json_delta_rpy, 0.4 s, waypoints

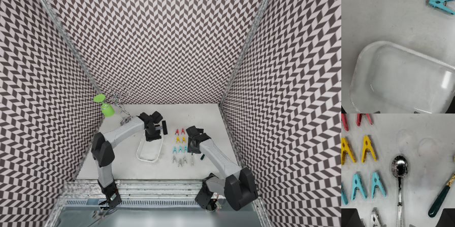R 204 -225 84, 33 -3 -94, -12 -99 -1, 33. L 303 79 116, 12 -9 -99, -98 -16 -11, 49. Camera -113 -88 881, 64 2 -77, 0 -100 -2

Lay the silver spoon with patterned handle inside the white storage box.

{"right": {"position": {"x": -1.1, "y": -0.3, "z": -2.7}, "rotation": {"roll": -0.6, "pitch": 0.0, "yaw": -0.3}}, "left": {"position": {"x": -28.6, "y": 72.1, "z": 17.5}, "rotation": {"roll": -3.1, "pitch": -2.3, "yaw": 31.4}, "grip": 0.65}}
